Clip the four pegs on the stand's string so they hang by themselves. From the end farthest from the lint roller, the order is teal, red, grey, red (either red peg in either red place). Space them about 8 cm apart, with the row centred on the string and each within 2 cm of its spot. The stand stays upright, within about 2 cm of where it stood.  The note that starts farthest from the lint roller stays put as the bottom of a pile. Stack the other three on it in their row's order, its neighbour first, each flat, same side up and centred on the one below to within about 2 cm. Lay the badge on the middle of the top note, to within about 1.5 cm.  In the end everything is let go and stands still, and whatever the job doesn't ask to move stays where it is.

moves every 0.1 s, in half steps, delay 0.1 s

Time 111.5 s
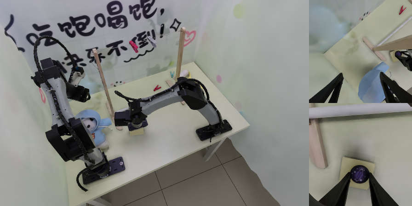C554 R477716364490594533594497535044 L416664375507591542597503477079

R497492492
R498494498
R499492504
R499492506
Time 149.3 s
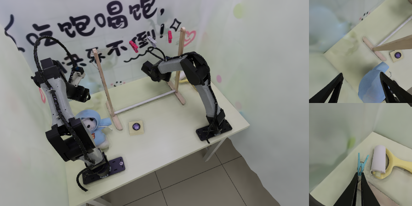C554 R525707459546555570586493449009 L416664375507591542597503477079

hold
hold
R500504500
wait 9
R484494477502492500500
R467484455504482497500
R458476436503476495500
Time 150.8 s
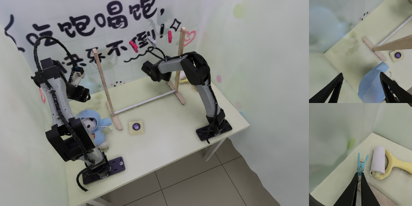C554 R525707458546554570586492450009 L416664375507591542597503477079

R449466420504470499500
R450462418507468505500
R461468418507470505500
R469478418505470505500
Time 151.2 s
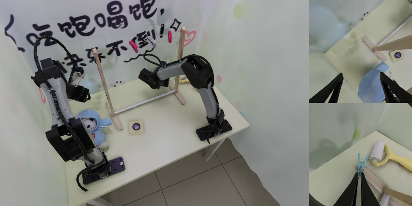C554 R519705445537553576592488463009 L416664375507591542597503477079

R471486416503470506500
R478488425503474506500
R478486423501472508500
R477486421502470510500
